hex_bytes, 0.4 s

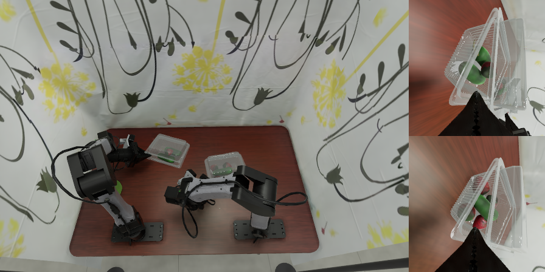R 16 891 356, 36 66 66, 40 -75 53, 0. L -264 895 487, 75 57 32, 52 -82 24, 0. Camera 969, -1 84 55, 100 1 0

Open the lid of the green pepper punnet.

8F6AA974C81580D80CFFF905A9F77076D86D88EFFF
